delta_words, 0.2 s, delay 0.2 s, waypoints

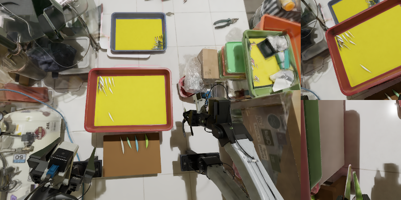R 199 633 39, -40 88 26, 91 40 3, 22. L -191 378 -66, 9 64 76, 91 26 -33, 92. Camera 912, 3 98 17, 100 -3 0

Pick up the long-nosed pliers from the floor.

R left 20 up 50 near 5 tipnear 2 cw 9 tipleft 7 close 6 L right 50 down 10 near 20 tipaway 9 cw 3 tipleft 3
